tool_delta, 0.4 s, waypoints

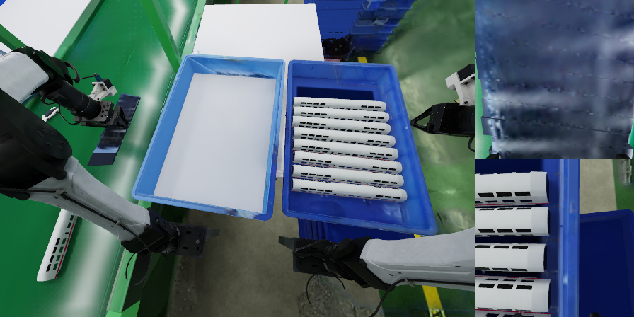R 471 419 257, -1 88 48, 99 8 -12, 44. L -437 472 321, 3 99 11, 100 -2 -7, 70. Camera 536, -5 93 37, 100 6 0

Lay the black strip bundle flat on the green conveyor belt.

R500500500500500500501 L506494544502506501495
